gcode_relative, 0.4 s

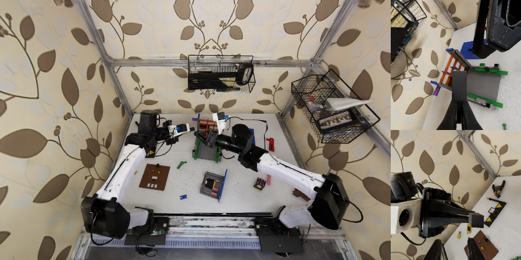R 301 64 339, 43 90 -6, 61 -34 -72, 28. L 337 128 310, 47 -78 -41, -82 -20 -54, 7. Camera -127 70 889, 63 1 -78, 1 -100 -1

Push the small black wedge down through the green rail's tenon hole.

T1 G91 G1 X-1.5 Y0.3 Z-0.3 A-0.2 B0.3 C0.2 S28.7
T2 G91 G1 X-0.3 Y0.2 Z0.2 A0.0 B0.0 C0.0 S0.0
